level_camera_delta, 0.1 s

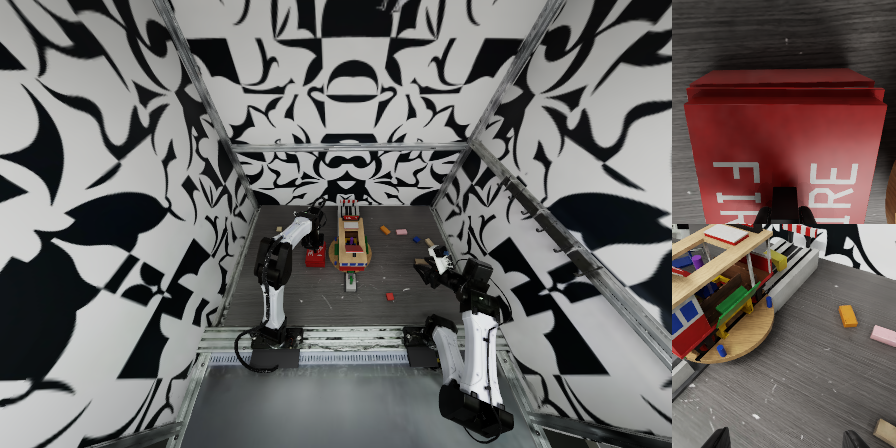R 335 663 334, -48 46 74, 84 0 54, 54. L -99 823 497, 5 100 6, 100 -5 -3, 12. Camera 904, 1 78 62, 100 -1 0

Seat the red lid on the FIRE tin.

R500500500500500500501 L495499507500499500488
